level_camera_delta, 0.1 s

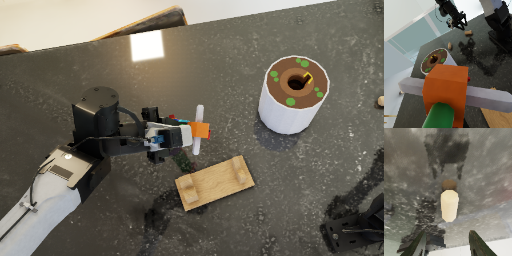R 549 778 265, -14 94 -30, 90 -1 -43, 51. L -47 582 241, 91 33 25, 8 46 -89, 13. Camera 844, -8 92 38, 100 8 0

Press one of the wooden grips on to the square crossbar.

R499520495499500501501 L500500500500500500487
